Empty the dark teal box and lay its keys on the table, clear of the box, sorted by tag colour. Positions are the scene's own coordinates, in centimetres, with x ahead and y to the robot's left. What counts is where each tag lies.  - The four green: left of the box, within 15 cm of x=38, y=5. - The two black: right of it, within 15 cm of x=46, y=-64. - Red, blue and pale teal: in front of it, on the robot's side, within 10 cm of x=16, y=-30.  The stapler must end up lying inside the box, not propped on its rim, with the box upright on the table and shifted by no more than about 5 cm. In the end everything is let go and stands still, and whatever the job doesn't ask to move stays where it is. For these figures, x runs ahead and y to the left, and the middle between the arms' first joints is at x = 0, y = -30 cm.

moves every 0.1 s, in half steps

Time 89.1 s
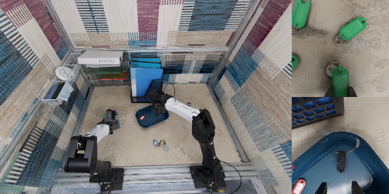C552 R522703376502591542597509476035 L437720351492588547596495526027

R496552504492510497500 L500466500509500500514
R496580504487512493500 L499452498515500499500
R497586504487510491500 L500424496526500498500
R501578502487508491500 L500412491532500497500
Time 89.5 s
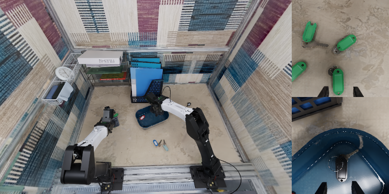C552 R521715376507593536596504471035 L437707354492580559596491525034

R503556501492506493500 L499432485526500498500
R501538502496504496500 L498462483515500499500
R501526502 L498502483
R501520502498502496500 L498524483492500502500
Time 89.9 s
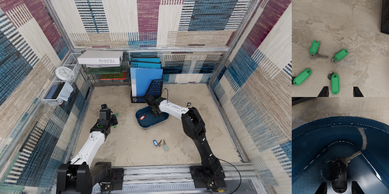C552 R522721376510594532595500470035 L437696354493571570596487523034

R499518503 L498530483491500500500
R500516504 L499530485491500500500
R504512503 L499528485491500500500
R502508504 L498526487492500502500
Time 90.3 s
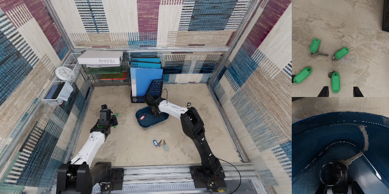C552 R522723376511594531595499470035 L437697354493572569596487524034

R502508504 L499522489494500501500
R501508502 L499516494
R502508504 L499508498
R501506502 L500504500
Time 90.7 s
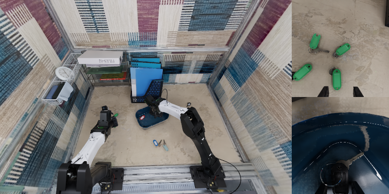C552 R521723376511594532595500470035 L437700352493574567596488524034

R503506501
R503506501
R503504501
R503504501
R502504499
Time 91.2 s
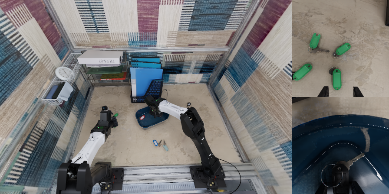C552 R521723376511594532595500469035 L437700352493574567596488524034

R504504498
R504504498
R504504498
R504506498497500499466
R503504496497500499466
R500504496497500499480
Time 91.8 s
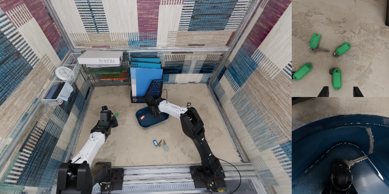C552 R521723377511594533595500469021 L437700352493574567596488524034

R500504496497500499480
R500504496497500499480
R503494496
R501482497501500502490
R501452497505500506490
R499424498510500511490
R499388498517500516490
